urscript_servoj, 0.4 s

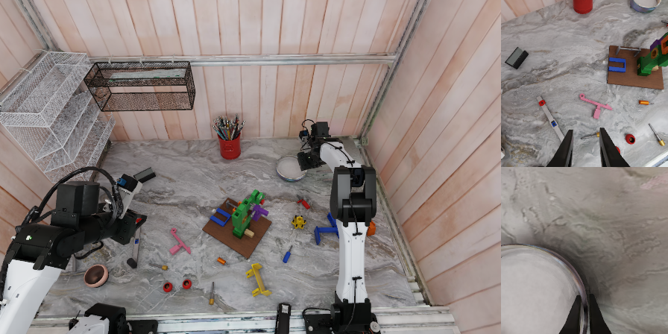R joints 0 136 114 -36 -7 -13, 575 -289 28, 47 14 -87, 25 -97 -2, 6. L joints -11 48 62 -59 11 12, 230 231 241, 60 -31 -74, -46 -89 0, 24. Camera -115 -55 858, 63 -1 -77, -3 -100 -1
servoj([-0.0020, 2.3665, 1.9944, -0.6302, -0.1305, -0.2296]) # right
rq_move(241) # right
servoj([-0.1872, 0.8444, 1.0841, -1.0351, 0.1940, 0.2065]) # left
rq_move(198) # left

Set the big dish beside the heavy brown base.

servoj([0.0166, 2.2999, 2.0293, -0.7439, -0.1136, -0.2113]) # right
rq_move(255) # right
rq_move(199) # left
